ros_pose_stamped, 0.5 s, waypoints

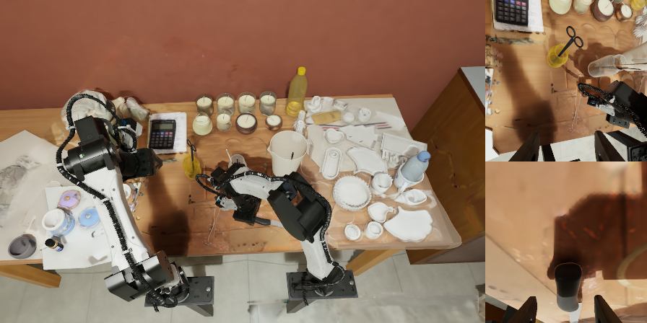R 224 -20 32, -11 -26 -96, 94 -34 -1, 49. L 274 256 325, 48 -28 -83, -4 -95 30, 49. Camera -139 13 1000, 52 0 -85, -4 -100 -2
right_pose: {position: {x: 0.2244, y: -0.0202, z: 0.0324}, orientation: {x: 0.811, y: 0.568, z: -0.121, w: 0.077}}
right_gripper: {position: 0.0491}
left_pose: {position: {x: 0.2743, y: 0.2559, z: 0.3249}, orientation: {x: 0.956, y: 0.018, z: 0.249, w: 0.152}}
left_gripper: {position: 0.0488}

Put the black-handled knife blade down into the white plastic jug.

right_pose: {position: {x: 0.2276, y: -0.0152, z: 0.0169}, orientation: {x: 0.814, y: 0.567, z: -0.104, w: 0.075}}
right_gripper: {position: 0.0501}
left_pose: {position: {x: 0.2737, y: 0.2557, z: 0.3246}, orientation: {x: 0.957, y: 0.021, z: 0.249, w: 0.149}}
left_gripper: {position: 0.0498}
